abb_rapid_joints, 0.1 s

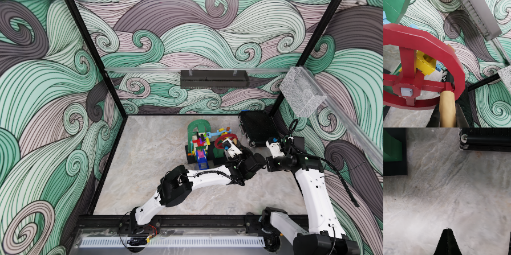R joints -10 59 59 -64 -9 -17, 235 -321 190, 46 6 -88, 14 -99 0, 0. L joints -72 130 107 -4 -68 -73, 327 -175 226, 99 -1 -16, 11 -67 74, 16. Camera -126 57 887, 64 0 -76, 0 -100 0
T_ROB_R: MoveAbsJ [-10.3,59.4,59.4,-64.3,-8.5,-16.6], vmax, fine, tool0;
T_ROB_R: g_MoveTo 0.0;
T_ROB_L: MoveAbsJ [-71.6,129.6,107.2,-4.5,-68.4,-73.4], vmax, fine, tool0;
T_ROB_L: g_MoveTo 16.1;

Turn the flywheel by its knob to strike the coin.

T_ROB_R: g_MoveTo 0.1;
T_ROB_L: MoveAbsJ [-71.4,130.5,106.8,-6.8,-68.0,-74.5], vmax, fine, tool0;
T_ROB_L: g_MoveTo 15.0;
